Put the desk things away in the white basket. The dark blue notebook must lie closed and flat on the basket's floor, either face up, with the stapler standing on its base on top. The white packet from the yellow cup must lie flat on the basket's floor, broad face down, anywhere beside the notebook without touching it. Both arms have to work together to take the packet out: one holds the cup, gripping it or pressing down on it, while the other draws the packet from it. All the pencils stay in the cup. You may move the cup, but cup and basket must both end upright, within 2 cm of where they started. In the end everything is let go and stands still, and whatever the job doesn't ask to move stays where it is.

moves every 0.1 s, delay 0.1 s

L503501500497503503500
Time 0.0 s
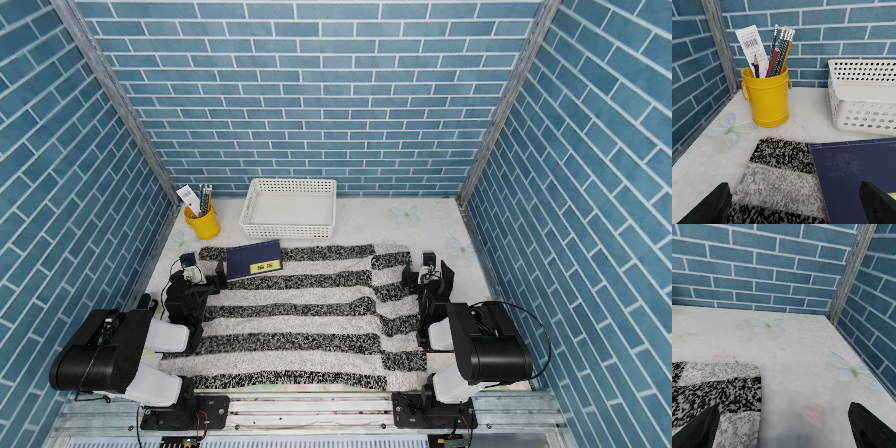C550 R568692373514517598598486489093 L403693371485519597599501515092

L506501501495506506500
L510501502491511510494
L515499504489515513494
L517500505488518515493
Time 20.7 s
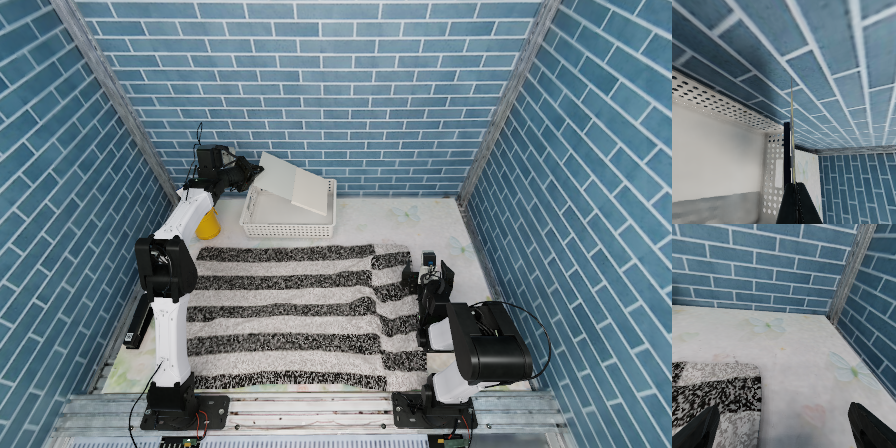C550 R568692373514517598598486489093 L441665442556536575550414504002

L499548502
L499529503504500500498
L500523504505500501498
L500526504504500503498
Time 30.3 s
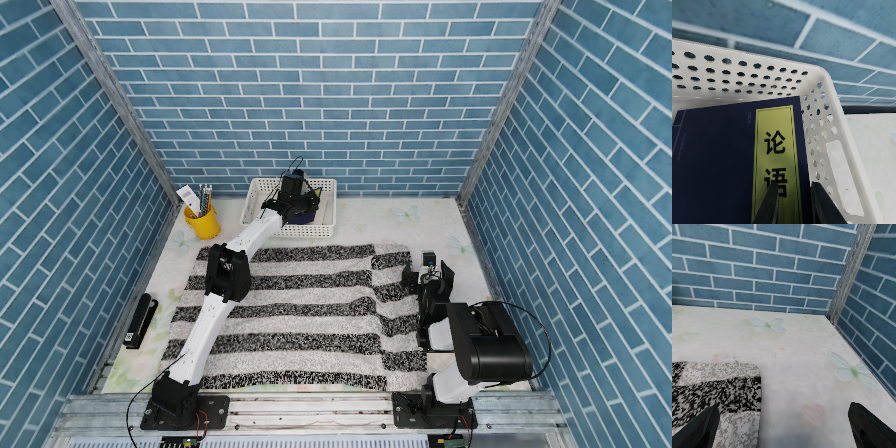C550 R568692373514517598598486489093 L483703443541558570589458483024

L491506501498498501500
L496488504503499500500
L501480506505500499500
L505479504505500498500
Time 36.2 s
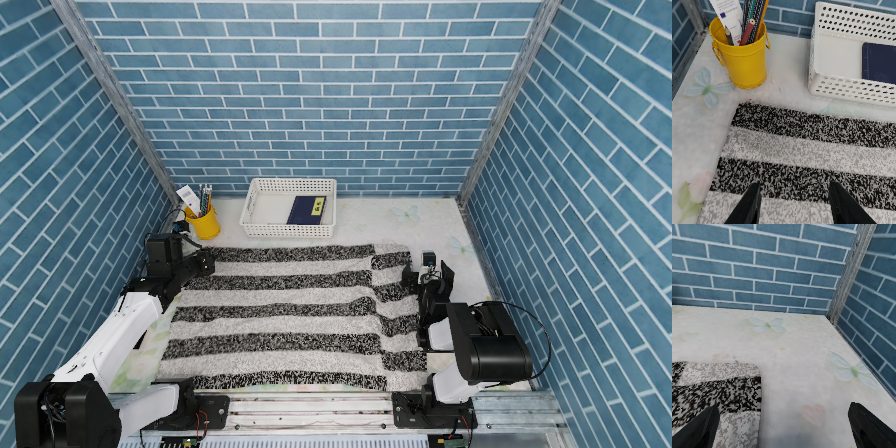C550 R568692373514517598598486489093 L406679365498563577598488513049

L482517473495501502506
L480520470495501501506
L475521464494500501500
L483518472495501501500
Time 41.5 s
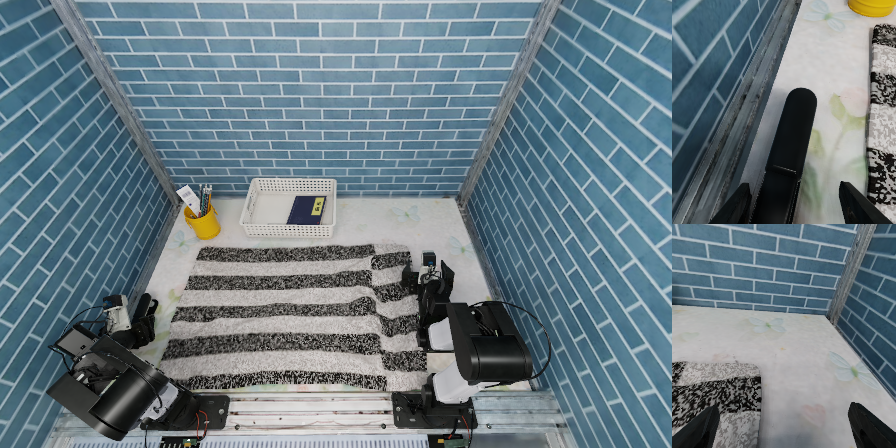C550 R568692373514517598598486489093 L362710334481560578597497526064

L491506507499497502500
L492507506499497502500
L491507506499497502500
L492506505499497502500
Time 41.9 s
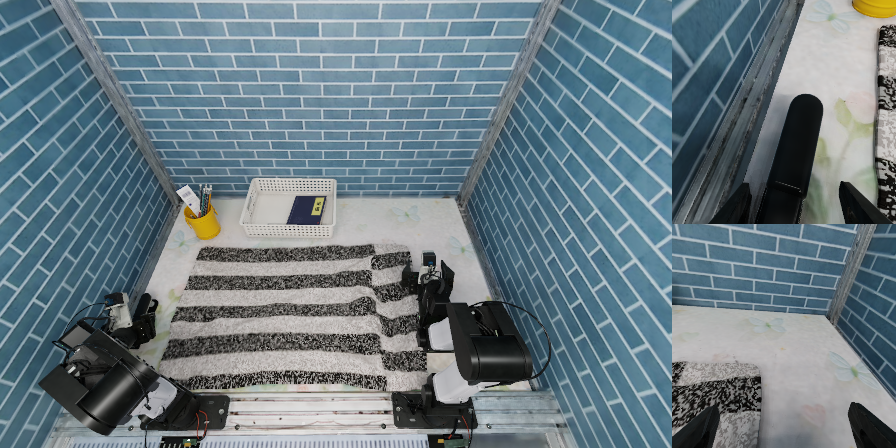C550 R568692373514517598598486489093 L361711336481560578596497526064

L493504503499497502500
L494502502499497502500
L495501501499497502500
L495502500498498502500
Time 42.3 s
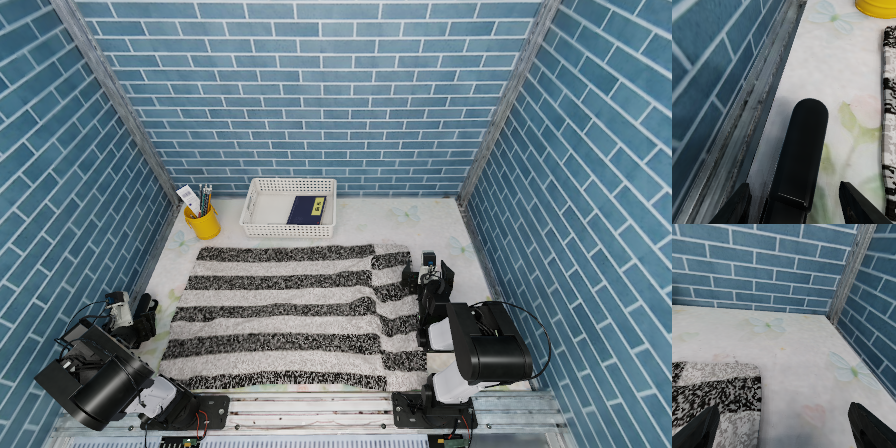C550 R568692373514517598598486489093 L360712337480560578596497527064

L496503499498498501500
L496503499498498501500
L496502499
L497501500
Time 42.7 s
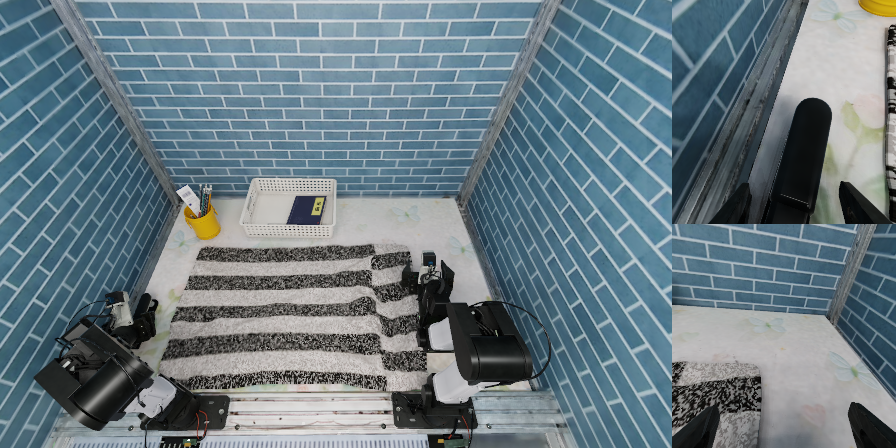C550 R568692373514517598598486489093 L360712337479561577596498528064

L498500500
hold
hold
hold
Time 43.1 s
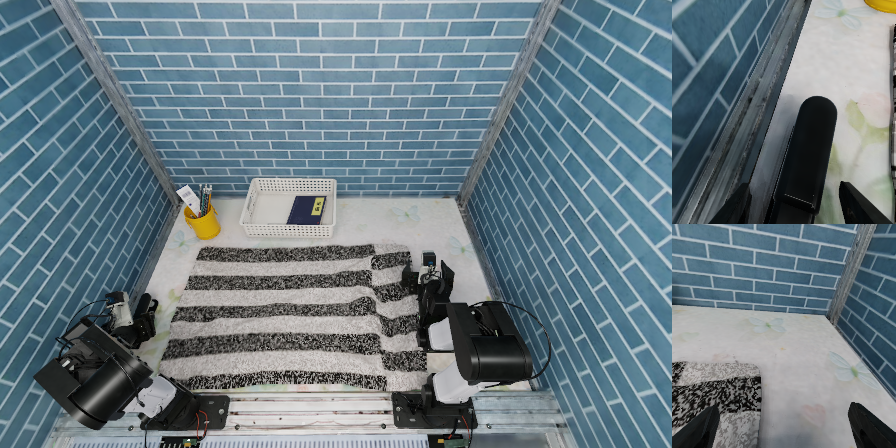C550 R568692373514517598598486489093 L359713337478561576596499529064

hold
L500499501500500500460
L500499501500500500460
L501500501500500500465
L501500500500500500482
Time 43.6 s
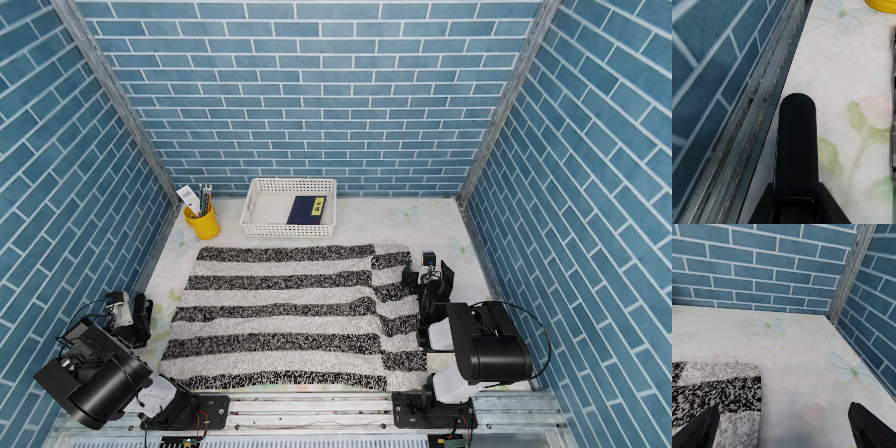C550 R568692373514517598598486489093 L359713337478561576596499529028

L500500500500500500482
L500500500500500500482
L502486501
L503473502500501500490
L503457503
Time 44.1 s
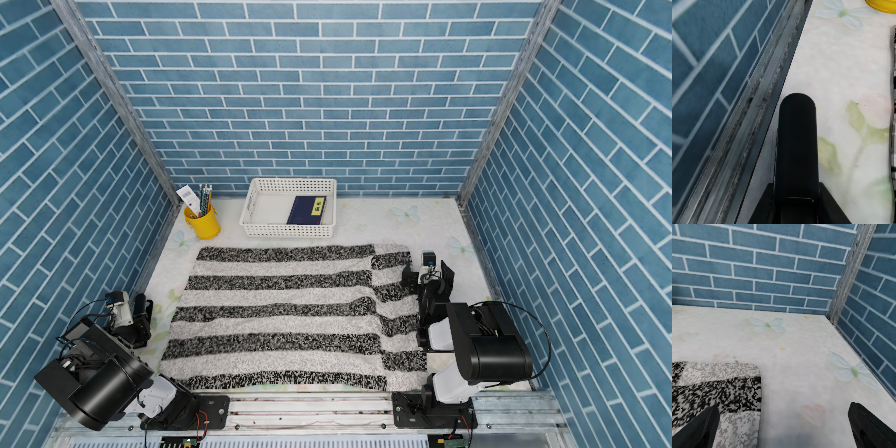C550 R568692373514517598598486489093 L361712336479563575596498529028

L500444506502502502490
L505442511502503502490
L514447514501503500490
L524460519500504498490
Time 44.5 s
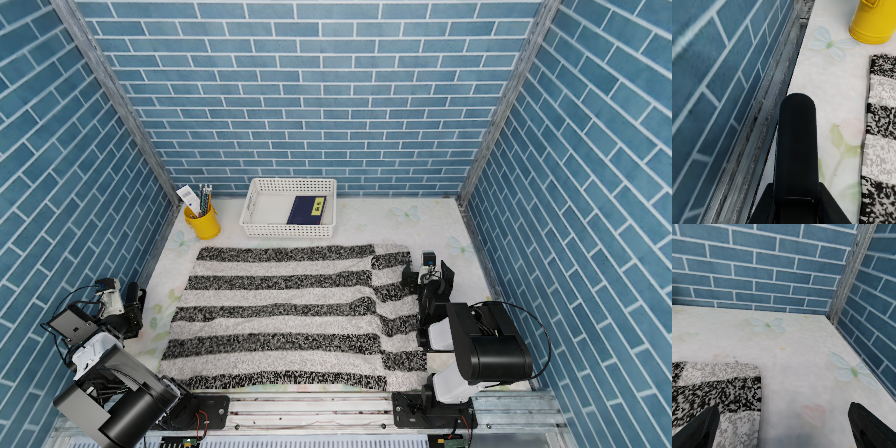C550 R568692373514517598598486489093 L362695340479560577597501525028

L527468522500503498490
L523474522501502499490
L520475524502500500490
L518472527504500502490
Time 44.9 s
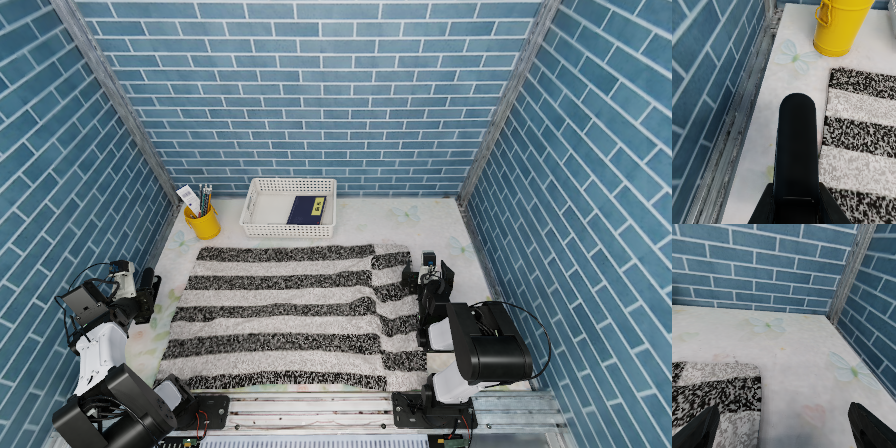C550 R568692373514517598598486489093 L373690347488564576598497518028

L518469530505500503490
L518468532506500504490
L517469533507499504490
L518472535507499503490
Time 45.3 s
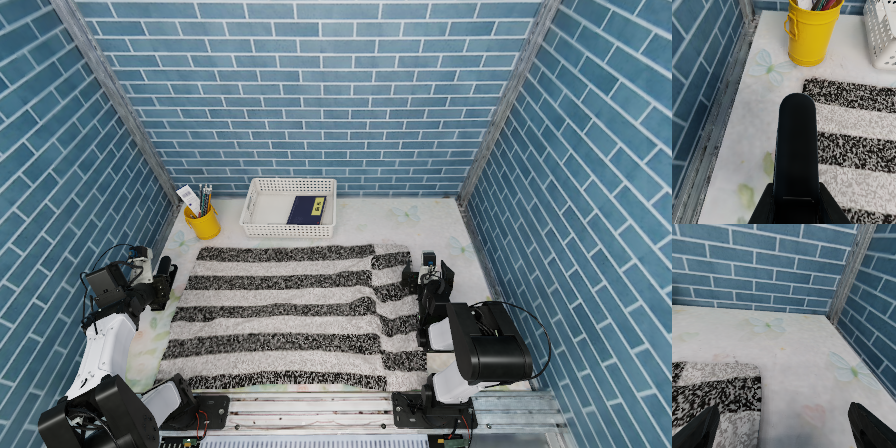C550 R568692373514517598598486489093 L383686355492564576599498512028

L507475526507497503490
L507471530509497504490
L510468534510498504490
L517465541511500504490
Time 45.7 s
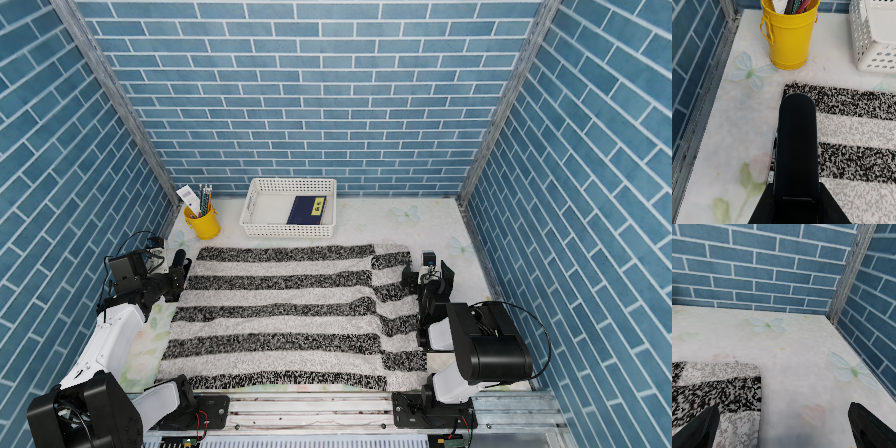C550 R568692373514517598598486489093 L391687361494567574599498510028

L511466534511500503490
L509466534512499503490
L513467536512499503490
L519466542512500503490
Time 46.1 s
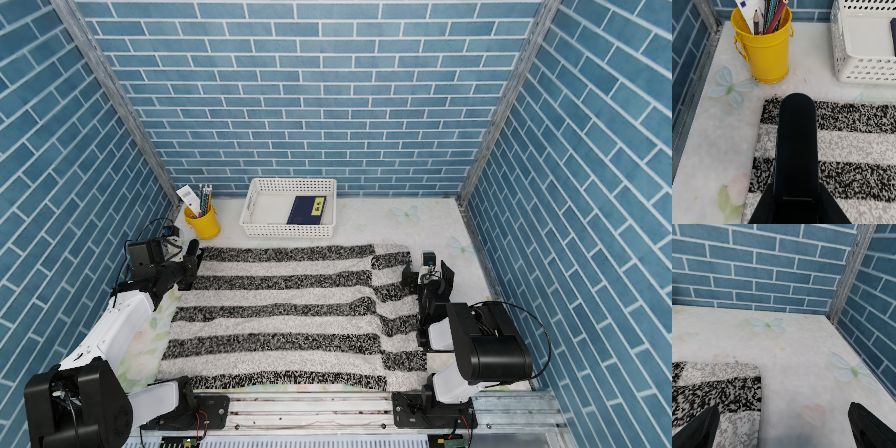C550 R568692373514517598598486489093 L399685370497566575600498506028

L514467535512500502490
L512466535512499502490
L515466537512499502490
L520466543512500502490
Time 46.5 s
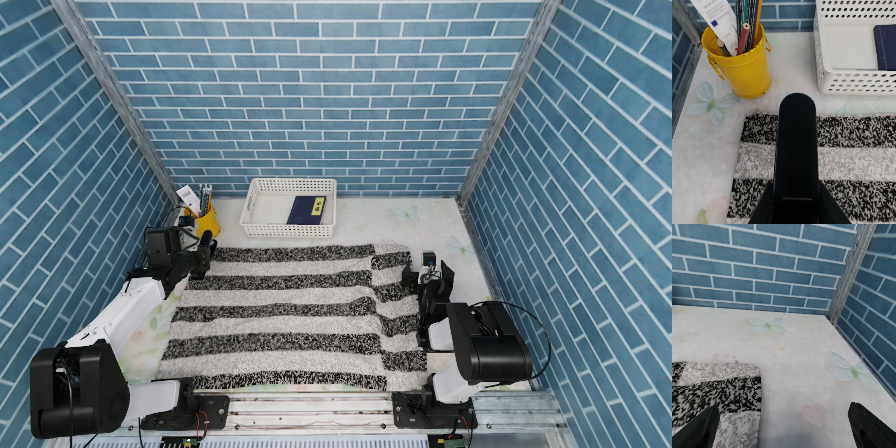C550 R568692373514517598598486489093 L405683377498566575600499503028

L516468535512500501490
L515468534512500501490
L516468537512499501490
L522467543512500501490
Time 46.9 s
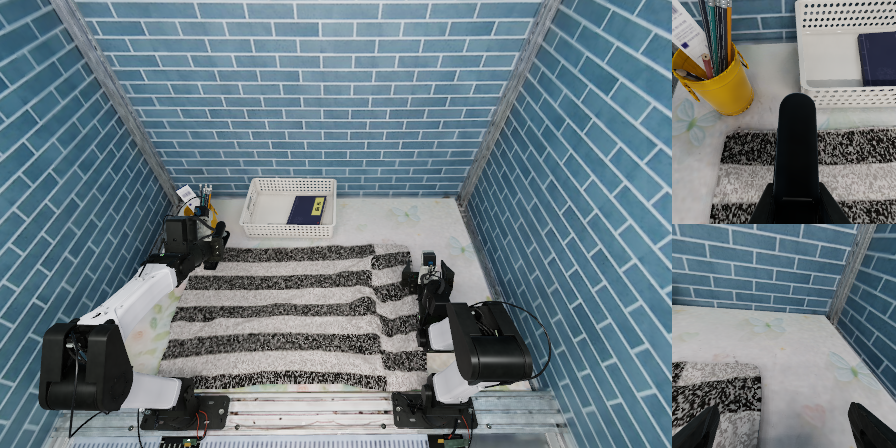C550 R568692373514517598598486489093 L413682384501565576600500499028

L527469545512501500490
L528469544512502500490
L525469544512501500490
L526470545512501500490
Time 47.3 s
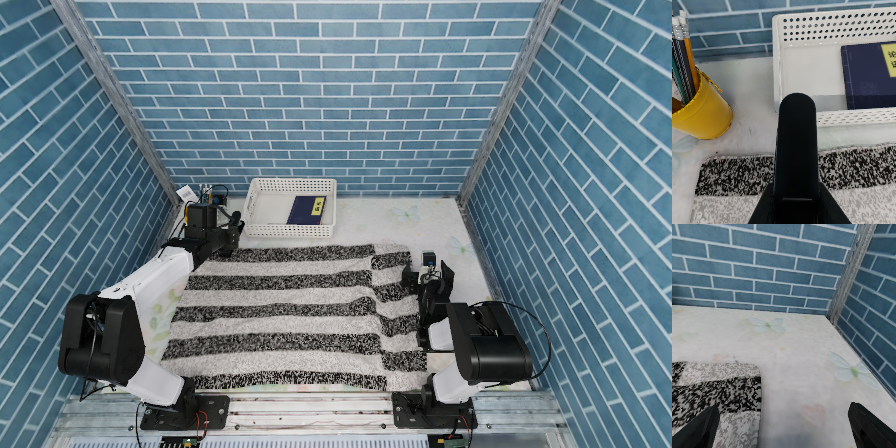C550 R568692373514517598598486489093 L424681395506564576600500493028

L527472545512501499490
L527473544512501499490
L527475543512500499490
L527475543512500499490
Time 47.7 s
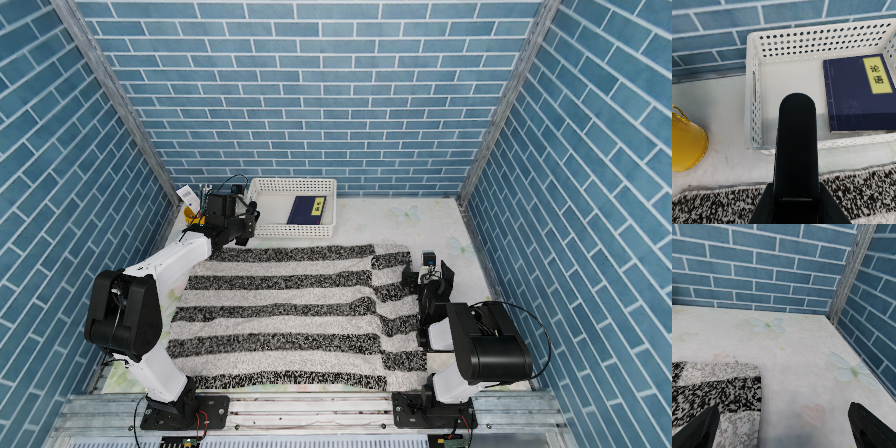C550 R568692373514517598598486489093 L435681405509563577599500488028

L527475543512500499490
L527476544512501498490
L527477543511501498490
L526479542511501498490
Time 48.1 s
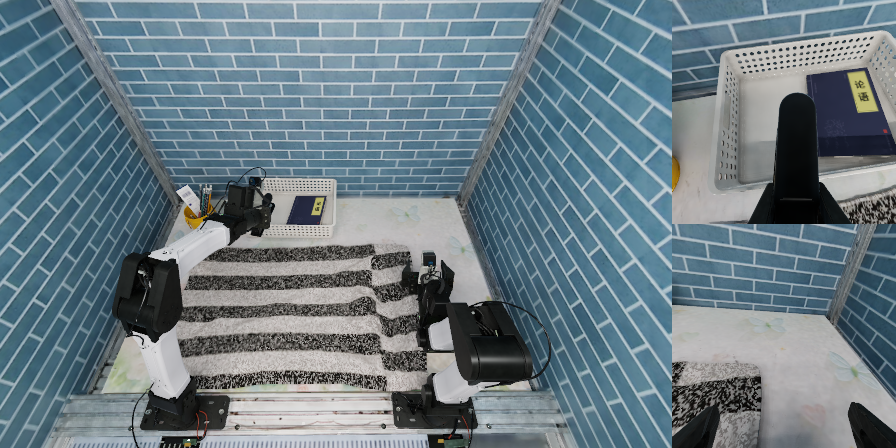C550 R568692373514517598598486489093 L445682416512561578599500484028

L527481541510501498490
L528483539509501498490
L527484538509500499490
L526486537508500499490
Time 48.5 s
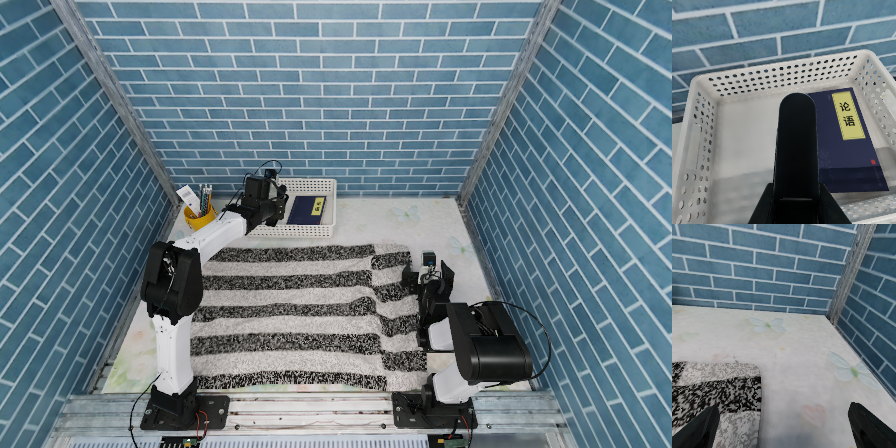C550 R568692373514517598598486489093 L455683427516558580598500480028

L526488536507501499490
L522488533507500499490
L521493532506500499490
L522497532505501499490
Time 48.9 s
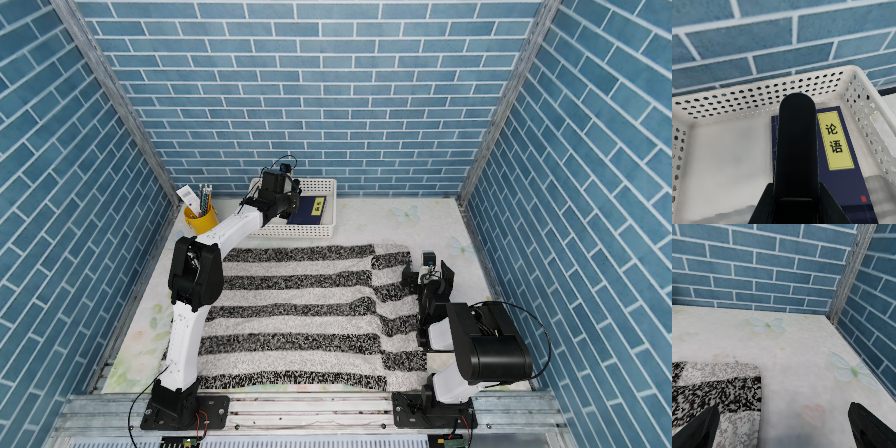C550 R568692373514517598598486489093 L465686436519557580597500477028

L518495528505500499490
L513506522502500500490
L507516516499499501490
L503509513
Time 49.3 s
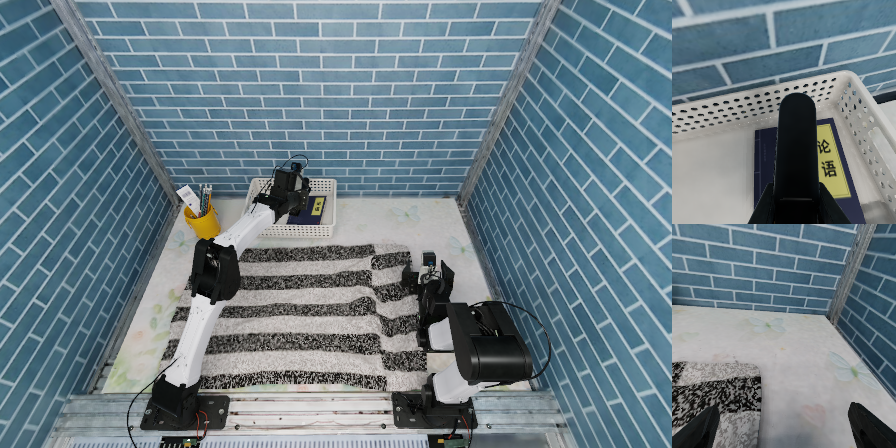C550 R568692373514517598598486489093 L471692443520558579597500475028

L500513510500499500490
L498511507500499500490
L499504510
L500501511503499499490
